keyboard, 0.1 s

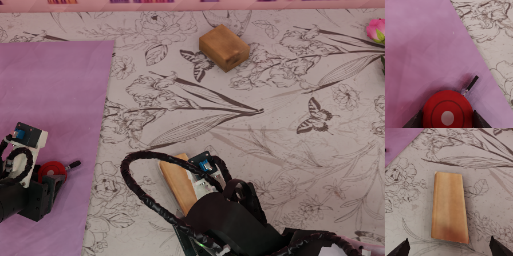R -6 624 249, -36 64 68, 88 0 47, 81. L -280 677 329, 28 68 68, 92 0 -39, 50. Camera 703, -4 85 53, 100 4 0

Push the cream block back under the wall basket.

R> a5 f5 w7 L> f1 s1 z27
